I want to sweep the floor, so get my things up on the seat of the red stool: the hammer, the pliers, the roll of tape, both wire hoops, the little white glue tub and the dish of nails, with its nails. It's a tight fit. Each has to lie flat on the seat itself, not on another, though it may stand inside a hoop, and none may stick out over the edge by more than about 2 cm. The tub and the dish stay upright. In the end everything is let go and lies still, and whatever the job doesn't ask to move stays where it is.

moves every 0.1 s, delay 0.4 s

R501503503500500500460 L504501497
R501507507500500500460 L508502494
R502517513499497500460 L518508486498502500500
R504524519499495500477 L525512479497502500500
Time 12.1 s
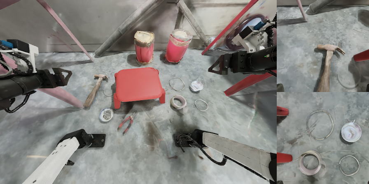C562 R589560310498587549600501501094 L413563311499556583600501500094

R505535526499490499487 L534520470492506500500
R504542532499486499500 L538527465487508500500
R504550537499481499500 L543537459482511501500
R504554541499478499500 L546546454478512503500
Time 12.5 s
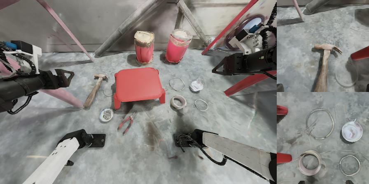C562 R589565312498589546600502502035 L418564309502556583600502496094

R505554541500477499500 L547551449475513505500
R504551540501476499500 L545552448475512508500
R503543536502478499500 L541551449477510510500
R502538533503480499500 L539552453477509512500
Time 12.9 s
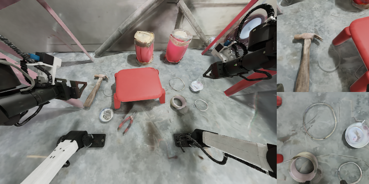C562 R591583320493592538599501515033 L436571298518566573597501476094

R501532528503483500500 L537551457479507514500
R501528524502486500500 L538547459481507514500
R501523520502489501500 L536540462485506513500
R500518517501492502500 L534533467488505510500
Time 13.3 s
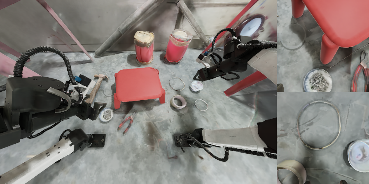C562 R593600330487594532594501534033 L457586280530582549586499450094

R500514515502494502500 L530525473493501506500
R499511514502495502500 L530518477496499502500
R499505511502496502500 L520510486498498500500
R498502508502497502500 L511504495500496499500
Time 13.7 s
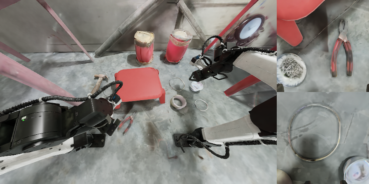C562 R594609336485594530590500543033 L471600267520594527578501437094

R498499506502498503500 L504498501501496498500
R497498505502498503500 L501498501501497499500
R497498504501498503500 L500498501
R497499504501498503500 L500498501
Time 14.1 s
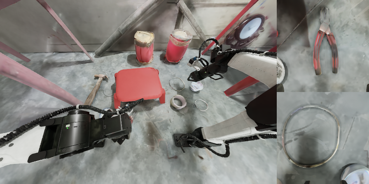C562 R594612338485594530589500545033 L478605261518596522576501435094

R498498503 L500498501
R499498503 L499498501
R500497502 L499498501
R500498501 L499498501
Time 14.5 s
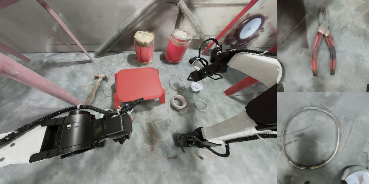C562 R594612339484594531589500546033 L478605261519596523578500437094

hold
hold
hold
hold
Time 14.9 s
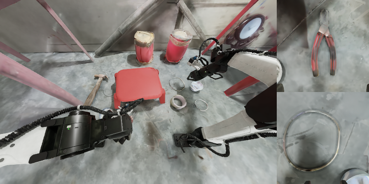C562 R593611340482593532588501547033 L478605261518595524578500438094

R501506508
R502512516
R503520527
R504523534
R503515527
R502518525
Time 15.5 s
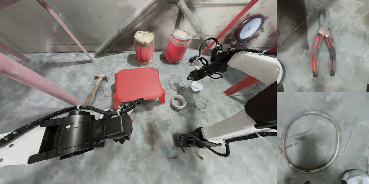C562 R594613342482593531588502547033 L479605261519595524578500438094

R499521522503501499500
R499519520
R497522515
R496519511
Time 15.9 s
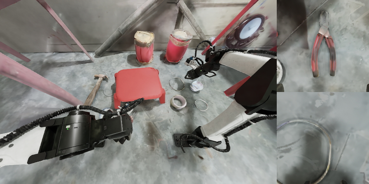C562 R596620349481594529588503547033 L479605261519595524578500438094

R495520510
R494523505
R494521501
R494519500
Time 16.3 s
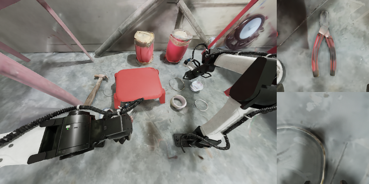C562 R597626353482593531588502547033 L479605261519595524578500438094

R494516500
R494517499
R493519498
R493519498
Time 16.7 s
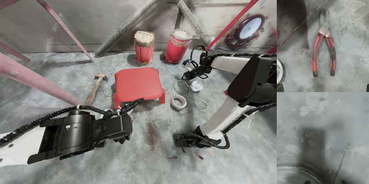C562 R597631355482593532588501547033 L479605261519595524578500438094

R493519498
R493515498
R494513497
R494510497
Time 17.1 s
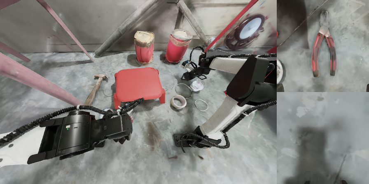C562 R596633355482593532588501547033 L479605261519595524578500438094

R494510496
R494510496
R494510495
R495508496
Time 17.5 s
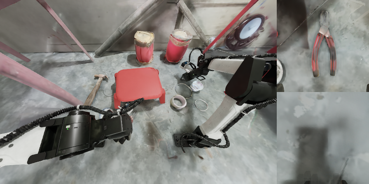C562 R596635356482593533588500547033 L479605261519595524578500438094

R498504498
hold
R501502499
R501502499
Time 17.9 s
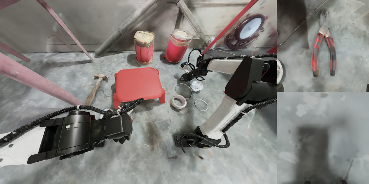C562 R595637355481593532588502547033 L479605261519595524578500438094

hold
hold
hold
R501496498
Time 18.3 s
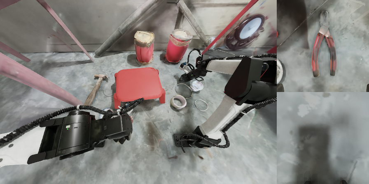C562 R595637355482593532588502547033 L479605261519595524578500438094

R501491498
R502480497
R502468495
R502457491500501499500
R501446488501502499500
R497441476503509499500
R493442464503515499500
R487450446502523499500
R483457438501527500500
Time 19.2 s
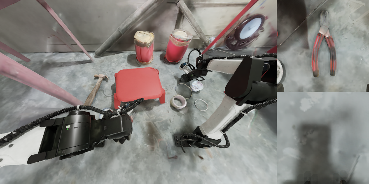C562 R595634352482594529589503546033 L479605261519595524578500438094

R484464439501529500500
R488467444501529500500
R492474453501524500500
R494481456500519500500
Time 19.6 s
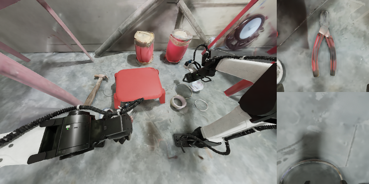C562 R591621338489594533595501530033 L479605261519595524578500438094

R498487470500513500500
R501490482500508500500
R502491492501505500500
R502492494
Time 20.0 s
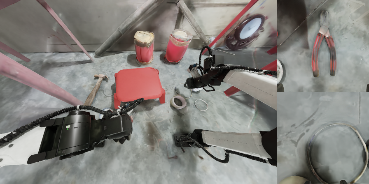C562 R586614322496593536600501508033 L479605261519595524578500438094

R502492495
R501490496
R501491496
R501493497
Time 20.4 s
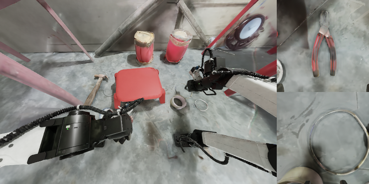C562 R586614319498594535600501502033 L479605261519595524578500438094

R501497499
hold
hold
hold
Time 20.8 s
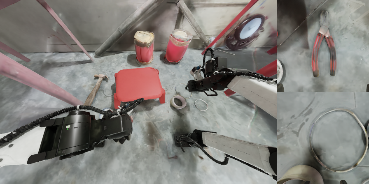C562 R586611318499593536600501501033 L479605261519595524578500438094

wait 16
R495507507
R490513514
R484521522
R480523529
R483528530503502499500
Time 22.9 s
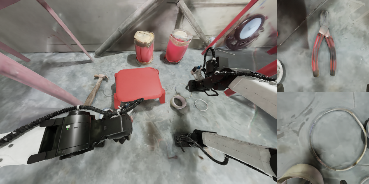C562 R586612318499593536600501501033 L479605261519595524578500438094

R488530528504502499500
R494521521505503500500
R497521514505503500500
R498523508503502500500
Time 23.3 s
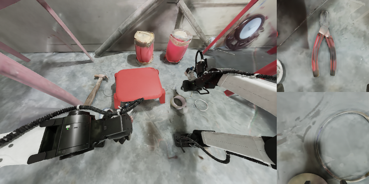C562 R580620323498595532600501503033 L479605261519595524578500438094

R498528503
R498527501
R498518500
R498515500
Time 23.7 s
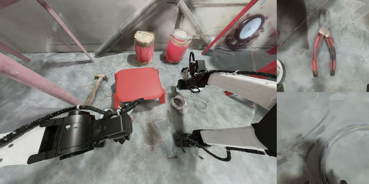C562 R578626329499594535600500502033 L479605261519595524578500438094

R498515499
R498518497
R498519495
R498518496
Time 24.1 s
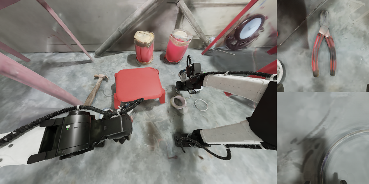C562 R578631330499593535600500501033 L479605261519595524578500438094

R498517496
R498514496
R498512495
R498509495
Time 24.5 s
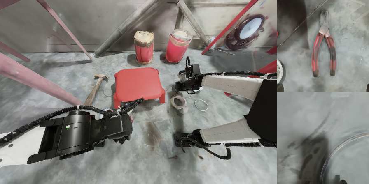C562 R578634330499593536600500501033 L479605261519595524578500438094

R498509494
R498510493
R498510493
R499508494
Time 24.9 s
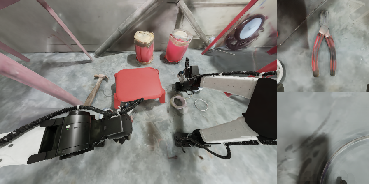C562 R578635331499593536600500501033 L479605261519595524578500438094

R500504497
R500503498
R500503497
R500503497
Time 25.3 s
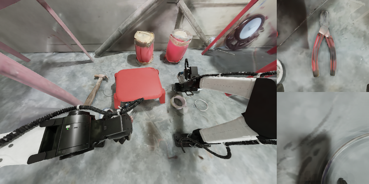C562 R578637330499593536600500501033 L479605261519595524578500438094

R500503497
R500504496
R500506496
R500506496
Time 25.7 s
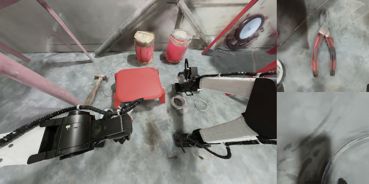C562 R578637330499593536600500501033 L479605261519595524578500438094

R500506496
R500506495498500500467
R500506495498500500467
R502506494497500499488
R503506494497500499500
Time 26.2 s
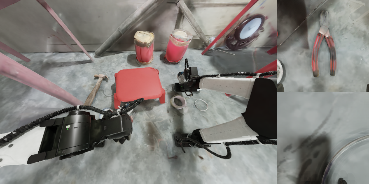C562 R578637331499593537600500501033 L479605261519595524578500438094

R501505498497500499500
R498504502497500499500
R493501512497500499498
R488499522497500499498
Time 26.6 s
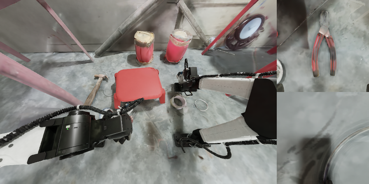C562 R577637331498592538600501501004 L479605261519595524578500438094

R484490523497500500498
R500500500500500500498
R500500500
R505501492
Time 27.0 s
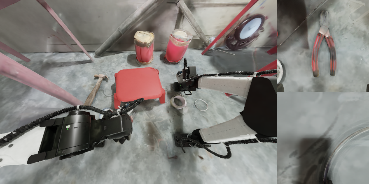C562 R575637335499592539600500502004 L479605261519595524578500438094

R503500494
R503500492
R504500493
R501496493
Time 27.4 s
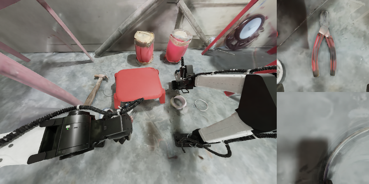C562 R574637337499591541600500502004 L479605261519595524578500438094

R499492493
R495481493
R493471494
R486454496499498500498
R482439502501496500498
R476425505503493501498
R471420503502490501498
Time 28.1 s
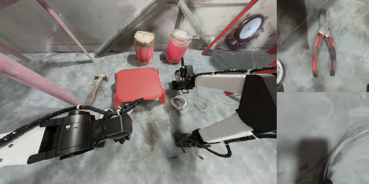C562 R573637334500593538600500502004 L479605261519595524578500438094

R464423498499487500498
R458426493498485500498
R451433490497484500498
R447441488496484500498
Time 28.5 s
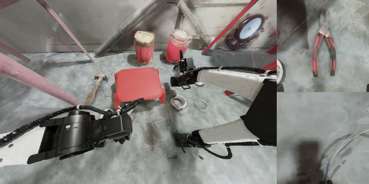C562 R565620338497592540600500509004 L479605261519595524578500438094

R440457488495484499498
R436472488493484499498
R435489488493485498498
R436496490494487498498
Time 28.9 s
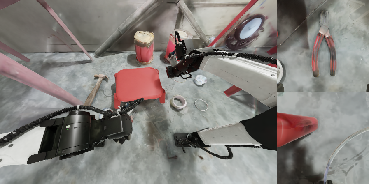C562 R548597340489590542597500524004 L479605261519595524578500438094

R443501493496490499498
R448503496498492499498
R460504498499495500498
R467502500
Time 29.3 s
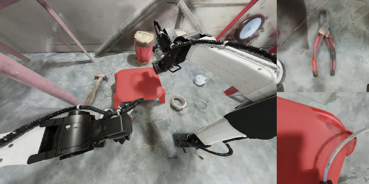C562 R523593338482592536590501543004 L479605261519595524578500438094

R482497501
R493491503
R500488503
R502487503
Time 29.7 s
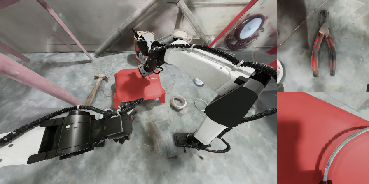C562 R507598336480593531586501551004 L479605261519595524578500438094

R502488502
R502489502
R502490502
R503495500
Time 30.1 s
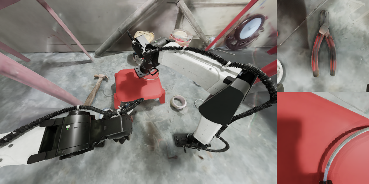C562 R504599336480593531586501551004 L479605261519595524578500438094

R503498499
R502500499
hold
hold
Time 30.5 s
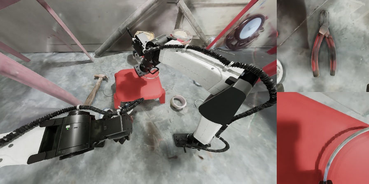C562 R504596337479592533586501550004 L479605261519595524578500438094

hold
hold
R499501502 L500511500
R498502502 L499521500
